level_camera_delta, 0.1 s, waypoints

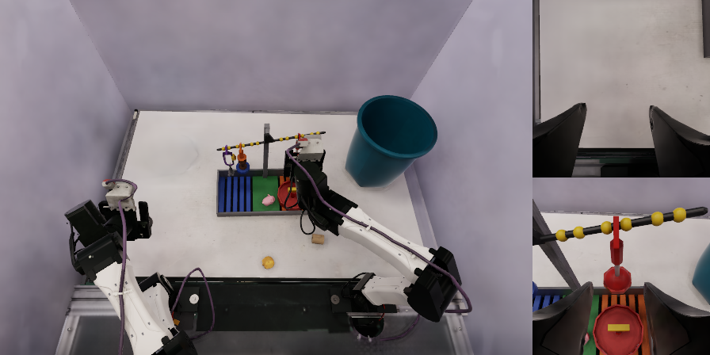R 116 714 476, -2 19 98, 100 -2 3, 50. L -346 786 302, 1 65 76, 100 -1 0, 63. Camera 987, 2 87 49, 100 -2 0

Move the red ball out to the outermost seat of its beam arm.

R496503546500499501478 L500500500500500501501
